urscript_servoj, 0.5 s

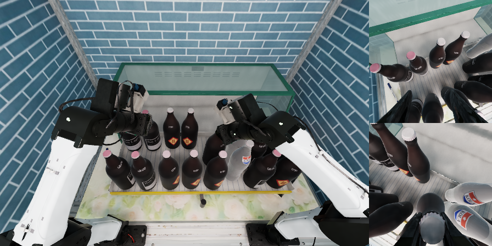R joints 39 85 97 -64 6 8, 304 -91 316, 55 28 -78, 47 -88 1, 29. L joints -19 79 108 -75 0 0, 300 199 384, 66 -24 -72, -34 -94 0, 60. Camera -61 61 798, 65 -2 -76, -1 -100 1
servoj([0.6729, 1.4889, 1.6974, -1.1208, 0.1005, 0.1358]) # right
rq_move(174) # right
servoj([-0.3368, 1.3819, 1.8893, -1.3174, 0.0069, 0.0009]) # left
rq_move(88) # left

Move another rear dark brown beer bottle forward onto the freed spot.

servoj([0.6825, 1.5424, 1.6817, -1.0934, 0.0995, 0.1291]) # right
rq_move(255) # right
rq_move(90) # left
